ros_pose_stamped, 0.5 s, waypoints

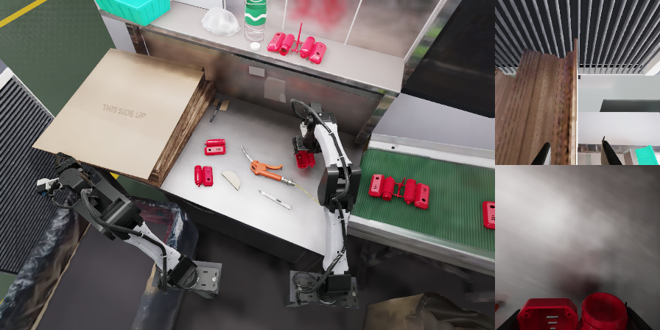R 512 -156 64, 16 3 -99, 17 -99 0, 73. L 317 710 177, 66 76 0, 0 0 100, 37. Camera -106 35 962, 51 4 -86, 9 -100 2
right_pose: {position: {x: 0.5124, y: -0.1560, z: 0.0640}, orientation: {x: -0.993, y: -0.083, z: -0.081, w: 0.008}}
right_gripper: {position: 0.0734}
left_pose: {position: {x: 0.3172, y: 0.7100, z: 0.1769}, orientation: {x: 0.247, y: 0.662, z: 0.663, w: 0.248}}
left_gripper: {position: 0.0371}

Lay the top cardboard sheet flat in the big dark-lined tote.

right_pose: {position: {x: 0.5123, y: -0.1561, z: 0.0640}, orientation: {x: -0.993, y: -0.083, z: -0.081, w: 0.008}}
right_gripper: {position: 0.0602}
left_pose: {position: {x: 0.3257, y: 0.7059, z: 0.1752}, orientation: {x: 0.255, y: 0.660, z: 0.658, w: 0.257}}
left_gripper: {position: 0.0377}
